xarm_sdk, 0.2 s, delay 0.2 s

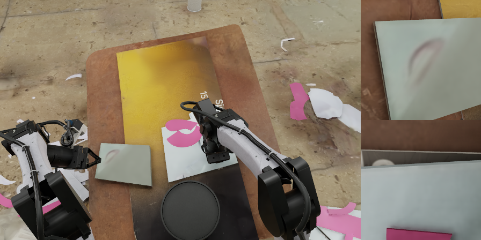R 421 -69 234, 17 -11 -98, -98 -12 -16, 41. L 414 327 257, 23 -56 -79, -28 -82 50, 53. Camera 21 76 1038, 56 -4 -83, -8 -100 0
right.set_servo_cartesian([421.4, -68.8, 234.1, -170.7, -7.6, -84.4])
right.set_gripper_position(382)
left.set_servo_cartesian([414.5, 327.2, 256.9, 147.6, -20.2, -6.4])
left.set_gripper_position(489)

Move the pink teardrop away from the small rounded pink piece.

right.set_servo_cartesian([421.2, -68.5, 234.1, -170.7, -7.6, -84.3])
right.set_gripper_position(520)
left.set_servo_cartesian([414.6, 327.1, 256.9, 147.6, -20.3, -6.3])
left.set_gripper_position(492)
